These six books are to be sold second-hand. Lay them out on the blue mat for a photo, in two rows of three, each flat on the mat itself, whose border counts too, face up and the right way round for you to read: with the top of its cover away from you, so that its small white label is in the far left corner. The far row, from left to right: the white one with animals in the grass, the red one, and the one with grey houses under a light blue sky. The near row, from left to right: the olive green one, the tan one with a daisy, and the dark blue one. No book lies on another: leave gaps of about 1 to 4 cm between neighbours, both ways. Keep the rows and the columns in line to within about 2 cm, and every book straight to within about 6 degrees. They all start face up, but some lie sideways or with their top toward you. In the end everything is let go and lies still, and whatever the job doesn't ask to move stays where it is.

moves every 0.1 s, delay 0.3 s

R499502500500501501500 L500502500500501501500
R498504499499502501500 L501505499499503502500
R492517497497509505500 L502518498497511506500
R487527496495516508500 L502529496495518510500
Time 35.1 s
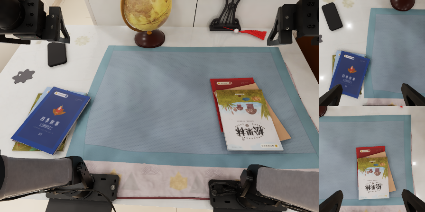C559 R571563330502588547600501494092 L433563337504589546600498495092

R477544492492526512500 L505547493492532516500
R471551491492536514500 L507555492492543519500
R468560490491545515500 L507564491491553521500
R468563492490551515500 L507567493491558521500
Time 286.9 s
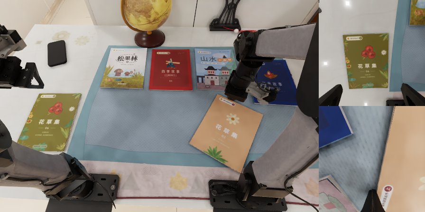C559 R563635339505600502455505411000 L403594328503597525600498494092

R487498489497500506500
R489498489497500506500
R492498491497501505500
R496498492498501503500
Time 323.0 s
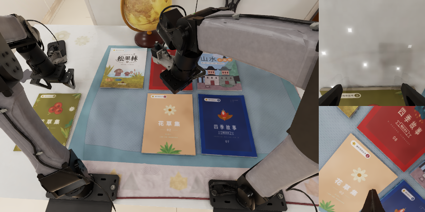C559 R509613339489597519577496564000 L401633356501600501600499496092

L500502498
R501501498
R501501498
R501501498
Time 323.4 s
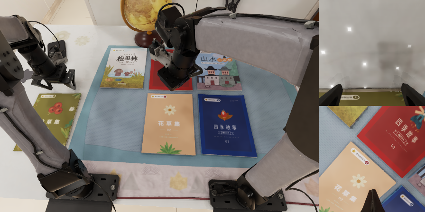C559 R508612341487597522577496564000 L402633356501600501600499497092

R501501498
R501501498
R501501498
R501501498
R501501498
R501501498 L500503500
R501501498 L500505500
R501501498 L500505500
R501501498 L500503500
hold
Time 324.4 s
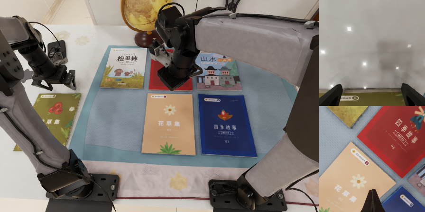C559 R508612341487597522577496564000 L402634356502600501600498497092

hold
hold
hold
hold
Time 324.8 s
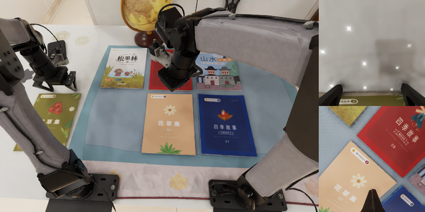C559 R508613341487597522577496564000 L402635356502600500600498497092

L500499498501501501500
L500499496502501501500
L500498494
L500497492
L501497489
L501497487
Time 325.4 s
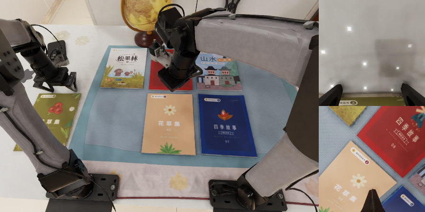C559 R508613340487597522577496564000 L402636355501600501600499497092

L501497484
L502497482
L502498480498502500500
L503498479497503500500
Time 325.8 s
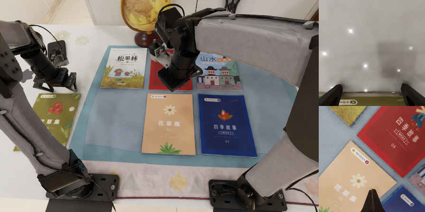C559 R508613340487597522577496564000 L402636355500600504600500497092

L502497481497503500500
L502498480496503499500
L502498478495503499500
L502498477495503499500
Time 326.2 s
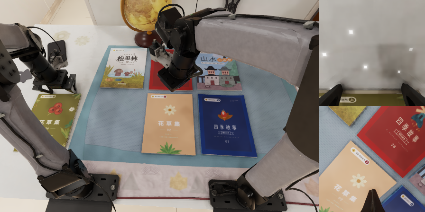C559 R508613340487597522577496564000 L402636353499600506600501497092

L502498476494503498500
L502498475493503498500
L502498477493503498500
L503498478493503498500
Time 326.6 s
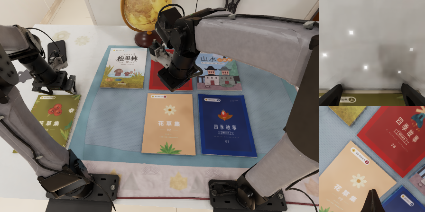C559 R508613340487597522577496564000 L402636351500600507600501496092

L503498479493503498500
L503498479493503498500
L503498478493503498500
L503498479493503498500
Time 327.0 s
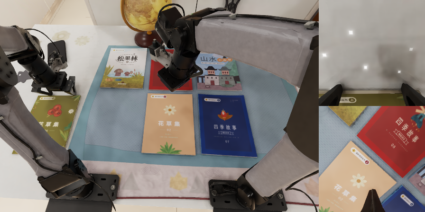C559 R508613340487597522577496564000 L402636351500600507600500496092

L503498480493502499500
L503497485494502499500
L504497489496501499500
L503497492
L502497497
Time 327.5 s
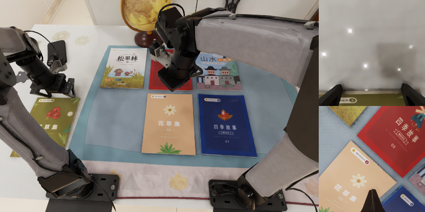C559 R508613340487597522577496564000 L402636348501600503600499494092

L501497500
L500497503
L500497504
L499497504
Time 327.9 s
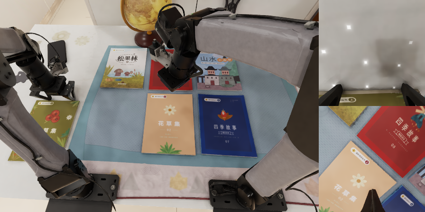C559 R508613340487597522577496564000 L403636345502600499600498493092

L499498505
L498498504
L498498505
L498498505
L499498504
R498500500 L499493507
R496501500 L499487509
R483502501500497502500 L499474507502498501500
R470504501501495504500 L499461507502496501500
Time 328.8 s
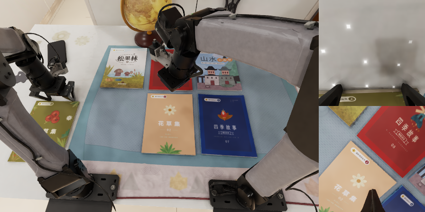C559 R508613340487597522577496564000 L403635344502600499600498493092

R448503504503492508500 L500456495504487501500
R431503509505490511500 L501458483505478501500
R416503514507489515500 L504472462507465500494
R410502515509489518500 L507488447508455498494
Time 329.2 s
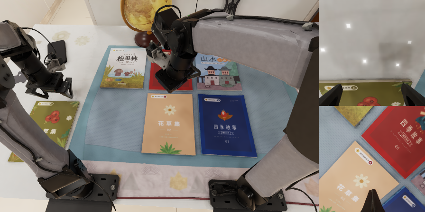C559 R503613338485596522574496568000 L403627345501600500600499497092

R407501515510489520500 L509500440511448496492
R405500516511489522500 L506502448516444497495
R403498518510489522500 L503501455518443497492
R402497518510489521500 L501499458519442497494
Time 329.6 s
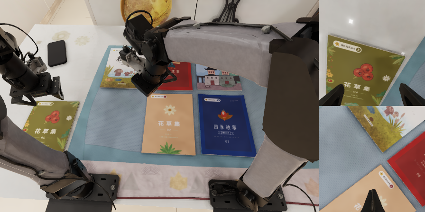C559 R480614339472593525564498577000 L405619325499600505593499537084

R401496517510489520500 L500500459517444495491
R402496514509489519500 L501501458515446493494
R404498512509489518500 L501506464511454491500
R406500511508489517500 L504512469507462488500
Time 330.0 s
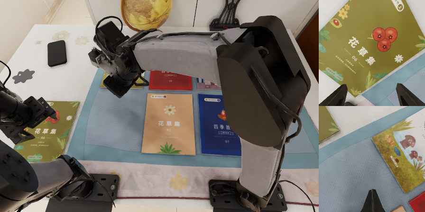C559 R455615343455584529554500584000 L407619303493598517555490583074

R418509509507490514500 L505521483503476487500
R429517507506491511500 L504526493501486488500
R450527504502493505500 L501526502500495490500
R464533504500494501500 L497525507500499493500
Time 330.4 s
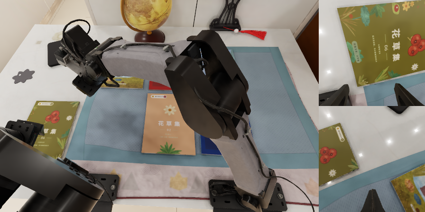C559 R428615346441575530545499589000 L407622290491598520510481598071

R477535502498495498500 L492520509
R486537499496496496500 L490515510503500501500
R492536496496496495500 L490509510504500503500
R493534495496496496500 L491507510504500503500
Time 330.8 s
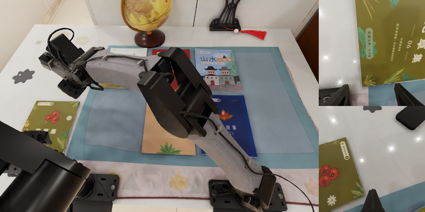C559 R417621348438573529541499591000 L410630288503599515503485599071

R494530495497497498500 L492505509503501502500
R493527495498497499500 L493504508503501501500
R493525495498497499500 L493503508503501501500
R493526496498497500500 L494503508503501501500
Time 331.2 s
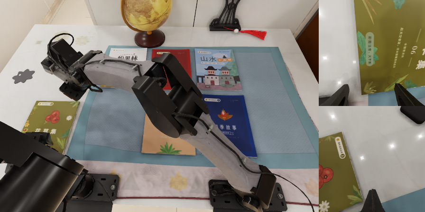C559 R417626348441576527541499591000 L409632288501599516503484599071

R493526496498497500500 L494502508503501501500
R493526496498497500500 L495502507
R493526496498497500500 L496501505
R493526496498497499500 L498501503
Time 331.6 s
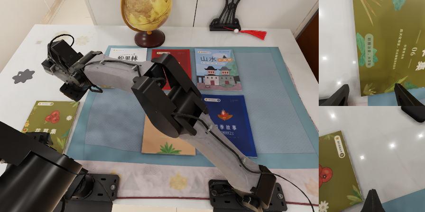C559 R417626348441576527541499591000 L409632289501599517503483599071

R493523496
R494512498
R493496500502499503500
R500500500500500500500 L500500500
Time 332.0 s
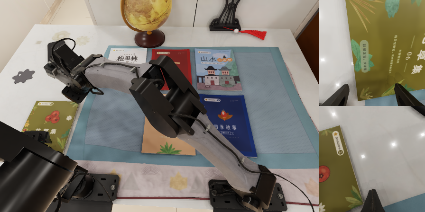C559 R417634347443578524539501592000 L407632290500598519503481598071

R500500500
hold
hold
hold
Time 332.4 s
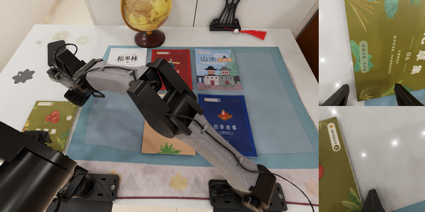C559 R417635347442578524539501592000 L407633290500598519503481598071

R499500498501499501500
R496498496502498502500 L499500500
R496501496502498502500 L499501501
R497503497 L499502501
R499505496 L499502503
R501507496 L500503504
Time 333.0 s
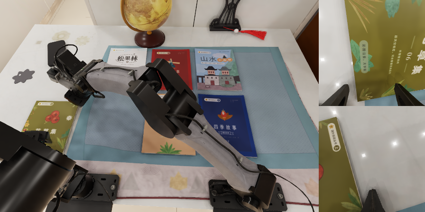C559 R416635347441577524538501592000 L407633290501598519503481598071

R501507496 L500502505
R503507496 L500502506
R503507496 L500502507
R503507495 L500501508
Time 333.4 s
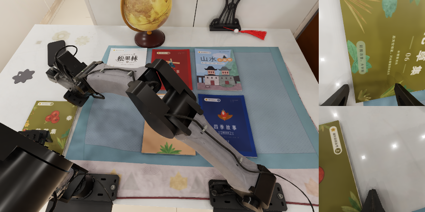C559 R415635347439575525538500593000 L407633291501598519504481598071

R504507495 L499500506
R504508495 L498500507
R504508495499500497500 L497499508
R505507495498500497500 L496499507
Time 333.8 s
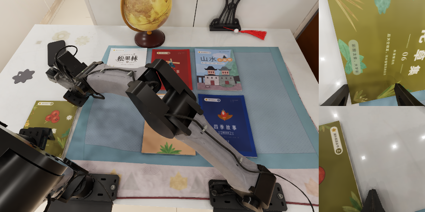C559 R415635347439575525538500593000 L408634293502598518504482598071

R505507495498500496500 L495498507501499503500
R505507495498500496500 L494497508501499503500
R505507495498500496500 L494497507501499503500
R505507495498500496500 L493497507501499503500
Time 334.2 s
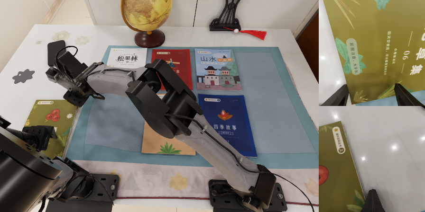C559 R414635347438574525538500593000 L409634295503598518503482598071

R505506496498500497500 L493497507502499503500
R504506496498500497500 L493497507502500503500
R505506496498500497500 L493497507503500503500
R505505496499500497500 L493497507503500502500
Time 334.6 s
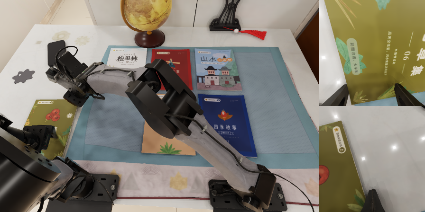C559 R414635347438574525537500593000 L409634295502599516503484599071

R504505496499500497500 L494497507503500502500
R504506496499500497500 L494497506503500502500
R504505496498500497500 L494496506503500503500
R504505496498500498500 L494496506503500503500
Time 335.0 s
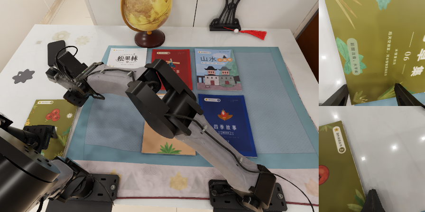C559 R414635347438574525538500593000 L409635295502599516503484599071

R504505496498500498500 L494497506503500502500
R504505496 L494497506503501502500
R504505497 L495497506503501502500
R503505496 L496497505
R502505496 L497497505
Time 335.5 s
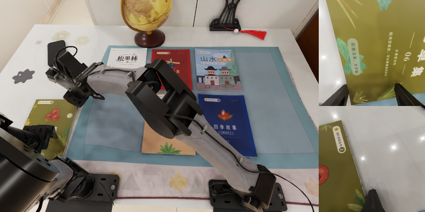C559 R415635347439575526538499593000 L409635295501599516502484599071

R502505496 L498497504
R502505496 L499498504
R502505495 L500498503
R502505495497499499500 L501499503
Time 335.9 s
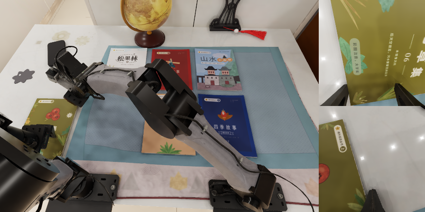C559 R415635348439575527539498592000 L408634296500599516503484599071

R501505495497499499500 L501499503
R501505495497499499500 L502500502
R501505495497499499500 L502500502
R501505495497499499500 L502500502
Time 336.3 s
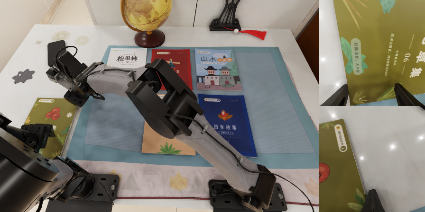C559 R415635348439575527539498592000 L407634296500599517503483599071

R501505495497499499500 L502500502
R501505495497499499500 L502500502
R501505494497499499500 L502500501
R501505495497499499500 L502500501
R501505495497499499500 L502499502
R501505494497498499500 L502497503
R501505494497498499500 L502495504
R501505494497499499500 L502492505
R500505494497498499500 L503490505
R500505493496498500500 L505490505
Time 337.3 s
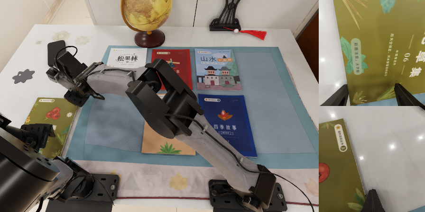C559 R415635348440575528539498592000 L407634296499598517503483598071

R499506493496497500500 L509492504
R498506492496497500500 L512494504
R498507492496497500500 L518495503
R497507491496497501500 L522496502
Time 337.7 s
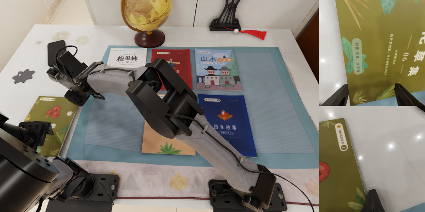C559 R416635349441575529540496591000 L407632298500598518505482598071

R496507490495496501500 L526499501499497498500
R495508489495495501500 L528502500499496498500
R494509487494495501500 L525506498498496497500
R494510486494494501500 L521507496498496497500
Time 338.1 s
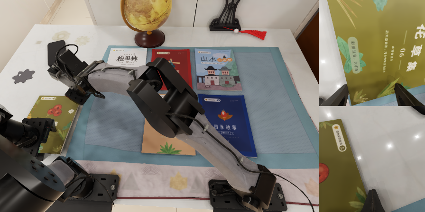C559 R417634351442575531542495591000 L411629300498598519507481598071

R493510485494494501500 L513510495498496498500
R493510486494494501500 L508512495498496499500
R493508489494494501500 L504513494499497500500
R493507492494494501500 L501513493499497501500
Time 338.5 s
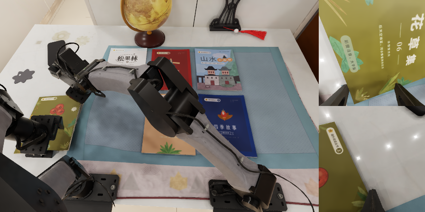C559 R417633352442575532542495590000 L417629300500598519506481598071

R493503496494495501500 L498512489498498502500
R492499503496496502500 L496511483497498504500
R492494508498497503500 L496509477495498504500
R492488511499497504500 L496509473494499505500
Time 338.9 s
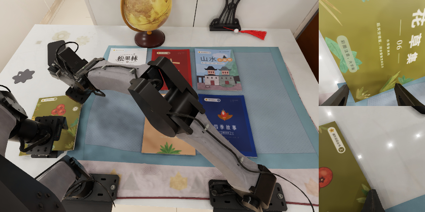C559 R418633350443577528540497591000 L419630301504598522505478597071

R492489512500498506500 L498510473491499504500
R491489514502499507500 L501513472489500503500
R490488517503500508500 L505517469485499501500
R490489517503500508500 L506518466484498500500
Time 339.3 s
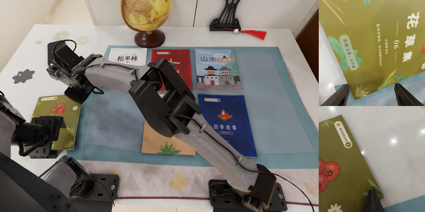C559 R418633348445581522538500593000 L417628303501595531504469595071

R490488517503500508500 L506519465483498500500
R489488518504500508500 L506519465483498500500
R489489517504500508500 L505516467483498500500
R489490514504500508500 L501512472485498502500
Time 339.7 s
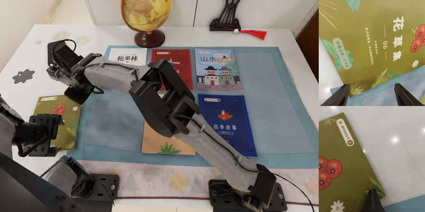C559 R418633348446581521538501593000 L417628303501595532505468594071

R491489514505501507500 L499508476487498503500
R491489514505501506500 L498506481489498503500
R492490514505501506500 L497504486492498503500
R492490513505502506500 L496502491495499502500
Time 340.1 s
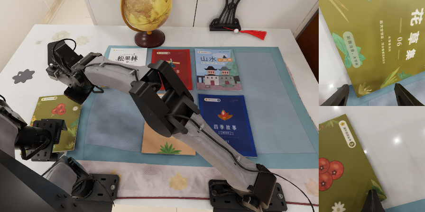C559 R417633348444581519536503593000 L419631299503597526505474596071

R494490511505502505500 L497501495497499502500
R495490509504502504500 L498500498
R497491507503501503500
R498492506503501502500
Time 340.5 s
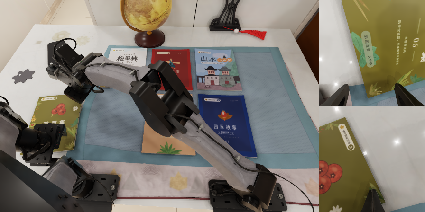C559 R416633349442579520536502593000 L418632295500598520504480598071

R499493504502501501500
R500494503
R500495501
R500495500
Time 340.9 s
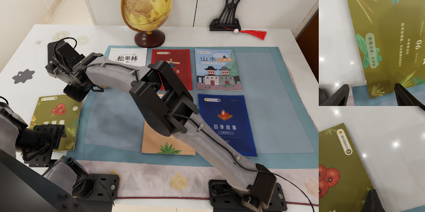C559 R415633350440577522536502593000 L418632295500598519504481598071

R499495500
R499495500
R499495500
R499495500
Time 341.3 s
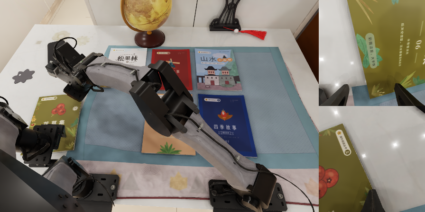C559 R415633351441577523537501593000 L418632295499598519504481598071

R499495500
R499495500
R499495500
R500496499
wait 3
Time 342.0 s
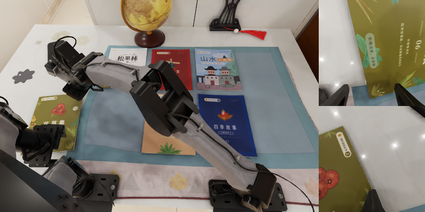C559 R415631351440577523537501593000 L418632295499598519504481598071

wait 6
R501496499 L500495500
R501491499 L500490499
R503477499 L498478500
R505461499500501501500 L496466502
R518449498499504501514 L486461508499499500500
R531439497499506502505 L480464511
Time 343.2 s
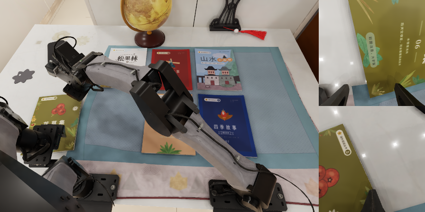C559 R416633350442579522537502593000 L418631295499598519504481598071

R553445495496510501506 L471477516497498500505
R569459495494514500500 L464490520496497501505
R578478495493517499512 L456496525497496504508
R578488496493518500508 L447496530499495507506
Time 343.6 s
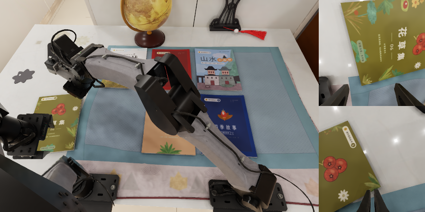C559 R425622347445581520539503592004 L412619299497598521502479598073

R575490495494518501512 L439493535500495509509
R573486496495519502508 L436494537499495509506
R573483496497519502512 L438496535497495507508
R574483496497519502508 L441498532496494505506
